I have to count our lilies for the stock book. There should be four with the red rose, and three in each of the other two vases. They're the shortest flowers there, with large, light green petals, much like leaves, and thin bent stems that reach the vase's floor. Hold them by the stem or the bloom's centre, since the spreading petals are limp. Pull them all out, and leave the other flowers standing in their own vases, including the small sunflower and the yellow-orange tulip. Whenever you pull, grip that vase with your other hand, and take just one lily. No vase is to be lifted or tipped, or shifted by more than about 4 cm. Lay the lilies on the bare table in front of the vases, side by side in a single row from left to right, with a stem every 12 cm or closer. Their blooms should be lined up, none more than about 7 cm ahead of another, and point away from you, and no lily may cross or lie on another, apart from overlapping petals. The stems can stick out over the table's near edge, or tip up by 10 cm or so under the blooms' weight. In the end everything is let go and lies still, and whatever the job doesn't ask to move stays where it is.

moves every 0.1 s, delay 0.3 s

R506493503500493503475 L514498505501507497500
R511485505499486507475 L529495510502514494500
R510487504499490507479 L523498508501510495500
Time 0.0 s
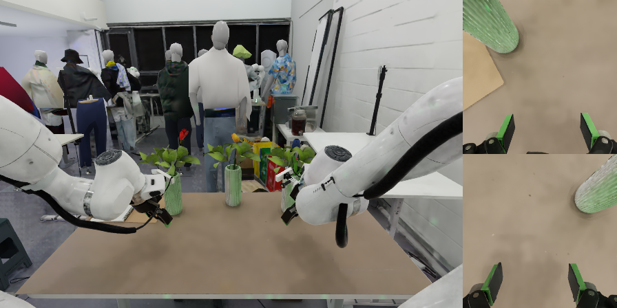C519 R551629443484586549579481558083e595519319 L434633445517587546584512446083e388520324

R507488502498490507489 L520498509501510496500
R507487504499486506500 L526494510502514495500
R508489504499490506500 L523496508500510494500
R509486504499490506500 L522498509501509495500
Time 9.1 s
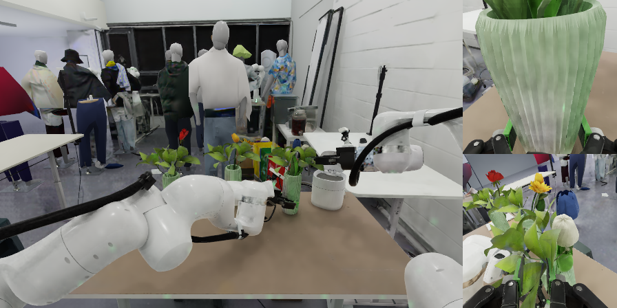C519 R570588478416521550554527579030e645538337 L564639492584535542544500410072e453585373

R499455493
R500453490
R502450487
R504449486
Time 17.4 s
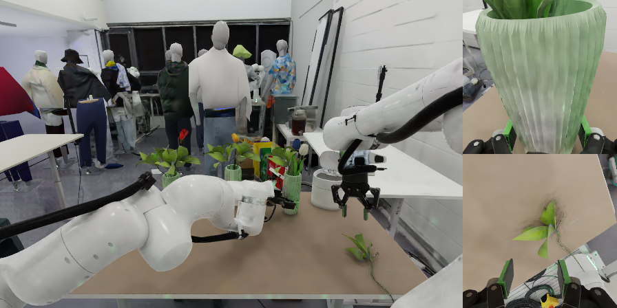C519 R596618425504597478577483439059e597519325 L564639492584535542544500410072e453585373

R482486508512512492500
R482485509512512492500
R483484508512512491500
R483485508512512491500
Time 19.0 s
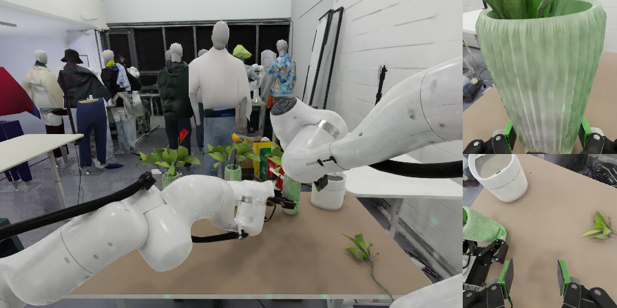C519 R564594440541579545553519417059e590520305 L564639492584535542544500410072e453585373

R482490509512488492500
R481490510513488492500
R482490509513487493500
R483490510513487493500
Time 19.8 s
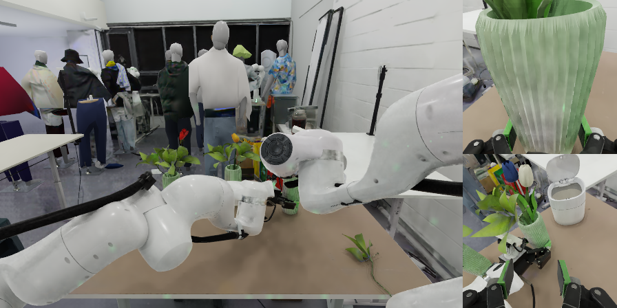C519 R549586447532550581583527451059e587523297 L564639492584535542544500410072e453585373

R497500513505497499500
R499500512505498499500
R500501514505499499500
R498501512504499499500
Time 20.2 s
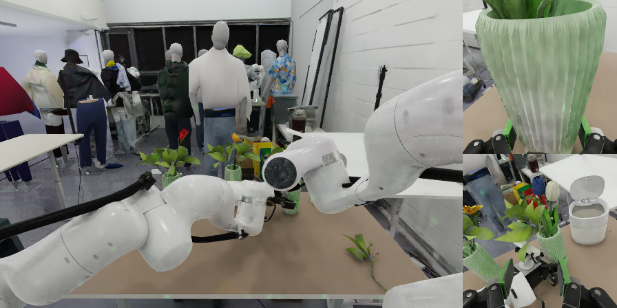C519 R545584453524532592591526467059e581523300 L564639492584535542544500410072e453585373

R498499509504499499500
R499501508504499499500
R499501509503499499500
R498500509503499499500
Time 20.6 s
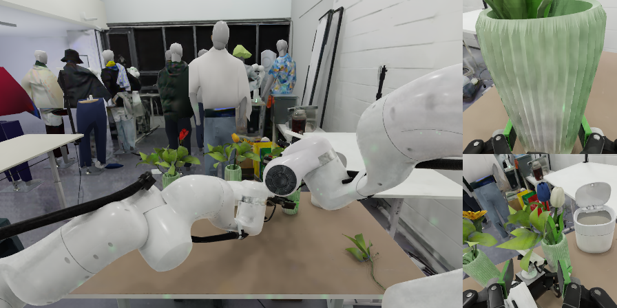C519 R545584457523526594592527470059e580522304 L564639492584535542544500410072e453585373

R499500508
R499500504
R499499502
hold
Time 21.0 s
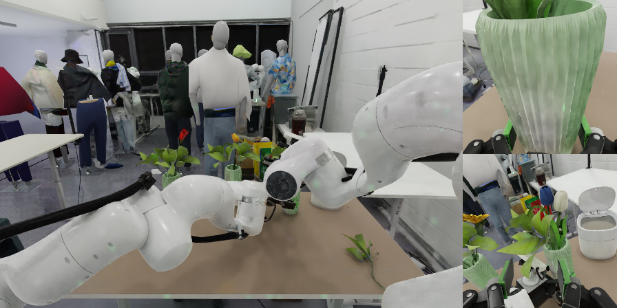C519 R545584460522522595592527472059e579521307 L564639492584535542544500410072e453585373

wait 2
R502503512501505499500
R505507523501510500500
R505512532500508500500
R506509533499503500500
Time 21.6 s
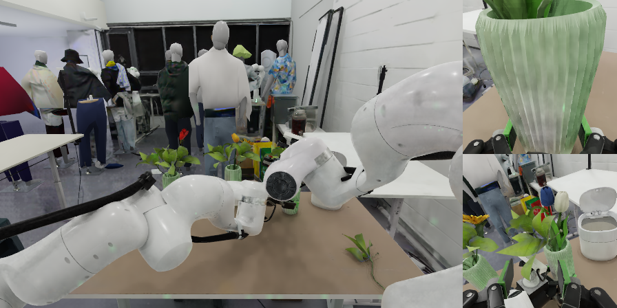C519 R545584462523521595592527471059e579521310 L564639492584535542544500410072e453585373

R509505528
R506504524
R502502513501500500460
R500501505500500500460
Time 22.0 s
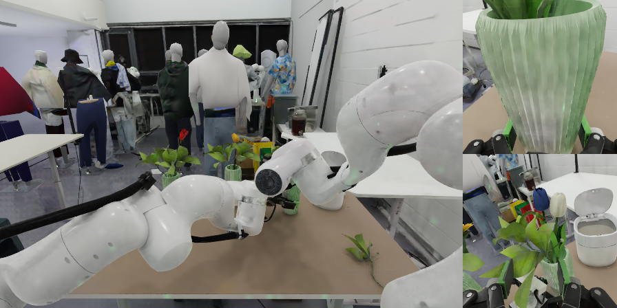C519 R549588473532521592589527463059e580520324 L564639492584535542544500410072e453585373

R499500500500500500460
R500500500500500500460
R501501501500500500465
R501501501500500500470
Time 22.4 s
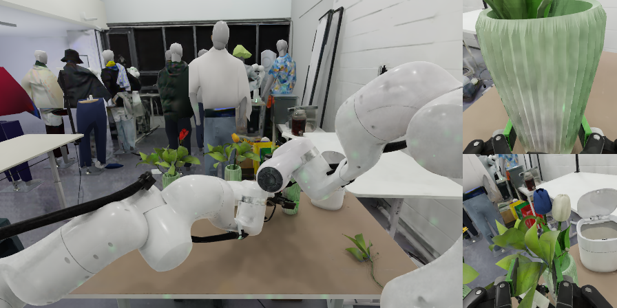C519 R550589478532521592589527463040e582520330 L564639492584535542544500410072e453585373

R498486502500500500470
R495472502500500500470
R492456501
R491453498
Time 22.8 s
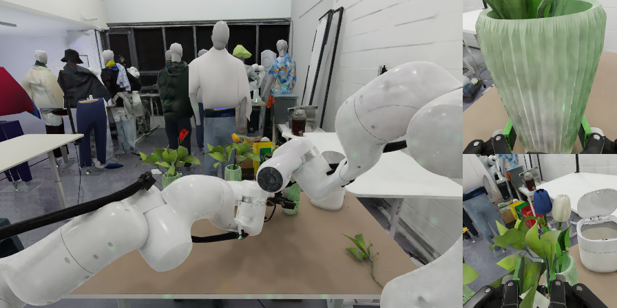C519 R550588479532521593589527463031e582520329 L564639492584535542544500410072e453585373

R490450497
R489450496
R488450495
R489450495
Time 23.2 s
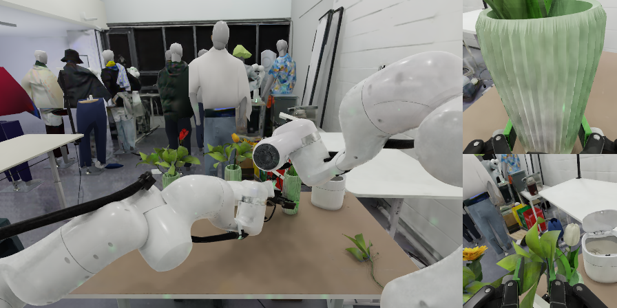C519 R547570479532520593589527464031e581520323 L564639492584535542544500410072e453585373

R489449496
R490449496
R493472498
R498494499
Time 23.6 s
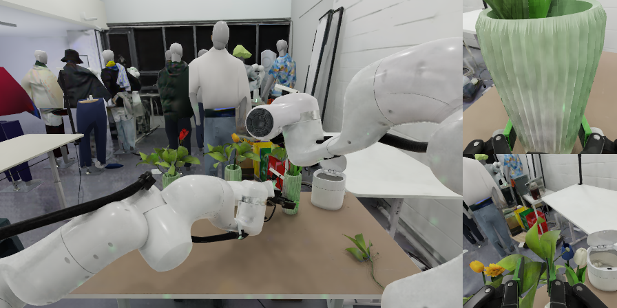C519 R542547477531520593589527464031e581520318 L564639492584535542544500410072e453585373

R501507500
hold
hold
hold
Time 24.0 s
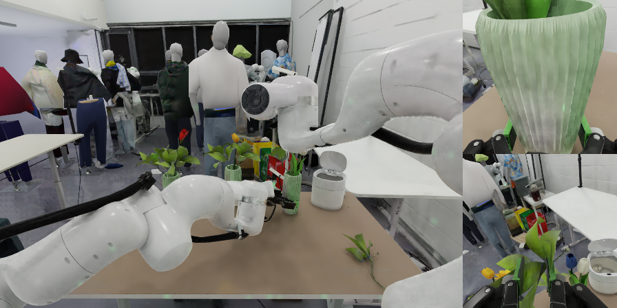C519 R540538476532521592589527463031e581520317 L564639492584535542544500410072e453585373

hold
R506507488494498500490
R513513476488497501490
R516513470488497502490
R514513471488497502490
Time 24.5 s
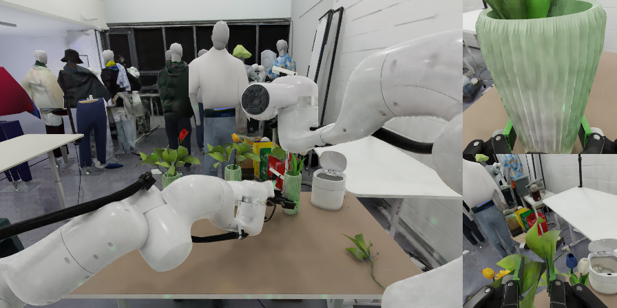C519 R540538476531522592589526463031e581520315 L564639492584535542544500410072e453585373

R514518473486496502490
R514514474487496502490
R513513472488497502490
R514517471487497501490
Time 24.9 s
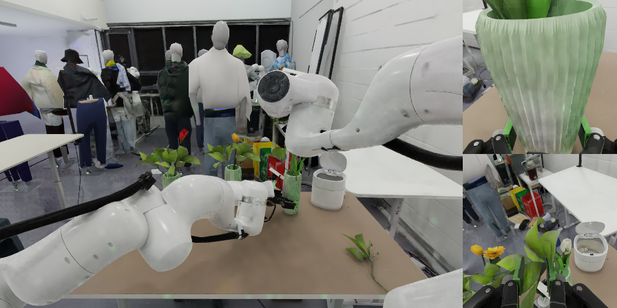C519 R546544465527539588590522463031e585521305 L564639492584535542544500410072e453585373

R514514473487497501490
R514513472488497502490
R513515471487496502490
R513514472487496502490
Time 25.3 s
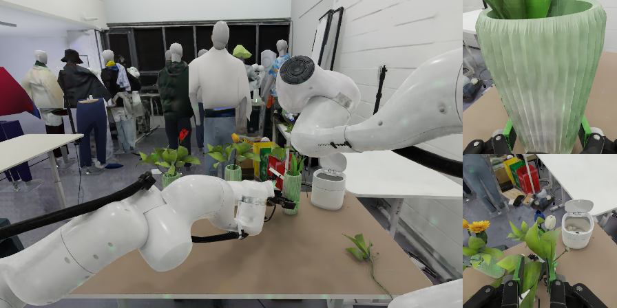C519 R552550454522555581592517464031e592523297 L564639492584535542544500410072e453585373

R513514472487497502490
R513517473486497502490
R512516476488497502490
R513517478488498502490
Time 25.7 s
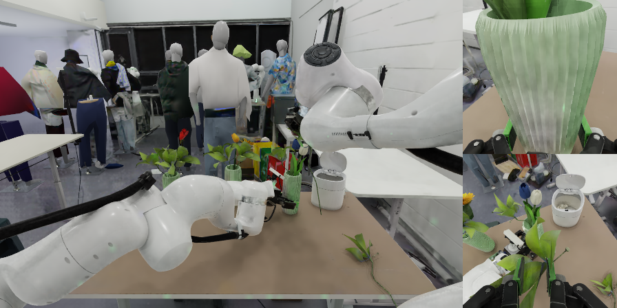C519 R557555442516569571593513466031e600525291 L564639492584535542544500410072e453585373

R513522478486498502490
R510519483488499502490
R509520487488500502490
R509527487486500501490
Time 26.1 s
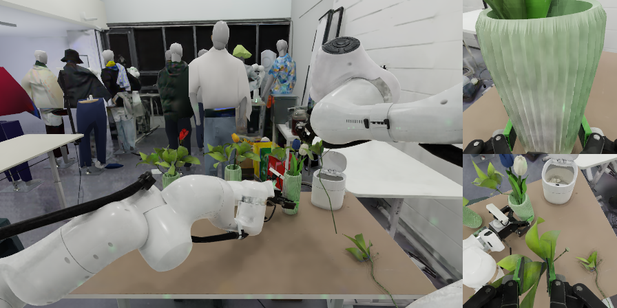C519 R563563432512581557594509466031e606527288 L564639492584535542544500410072e453585373

R508524491488500502490
R507523495489501502490
R507528493487502502490
R507528496488502502490
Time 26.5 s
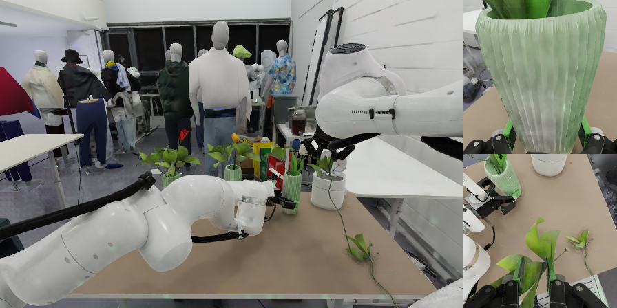C519 R568573427510591540593505465031e608527290 L564639492584535542544500410072e453585373

R507526498488502502490
R508528495486502502490
R508526497488502501490
R508526499489502501490
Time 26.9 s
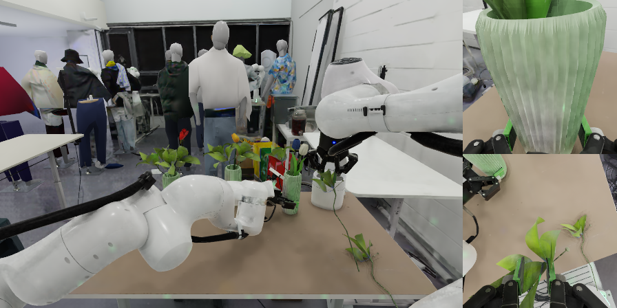C519 R571585424509597524592501461031e607524296 L564639492584535542544500410072e453585373

R508528494487502502490
R508526496487502502490
R507526499488502502490
R506528496487503502490
